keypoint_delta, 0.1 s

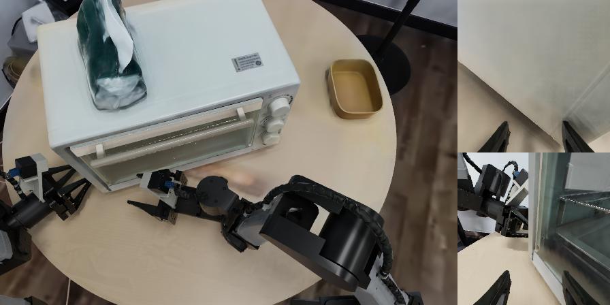R -175 645 197, -97 7 23, 23 -4 97, 55. L -311 672 240, 65 19 74, 76 -25 -60, 56. Camera 730, 2 92 40, 100 -2 0

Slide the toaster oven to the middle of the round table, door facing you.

R510495496499503496501498504 L496503498502498500495502504
